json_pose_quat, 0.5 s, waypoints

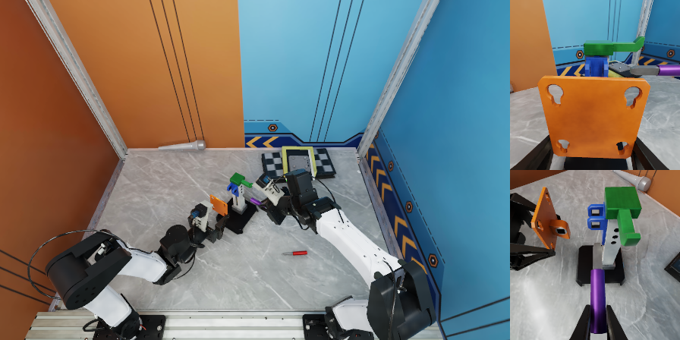R 314 -91 198, 43 64 -64, 83 -56 0, 14. L 318 59 150, 83 -55 -8, -55 -83 -1, 70. Camera -126 -66 896, 64 0 -77, 0 -100 0
{"right": {"position": [0.314, -0.091, 0.198], "rotation": [0.199, -0.798, -0.425, -0.377], "gripper": 0.014}, "left": {"position": [0.318, 0.059, 0.150], "rotation": [0.191, 0.702, -0.216, 0.651], "gripper": 0.070}}

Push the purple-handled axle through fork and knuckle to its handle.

{"right": {"rotation": [0.199, -0.798, -0.426, -0.378], "gripper": 0.000}, "left": {"position": [0.328, 0.049, 0.170], "rotation": [0.211, 0.678, -0.202, 0.674], "gripper": 0.057}}
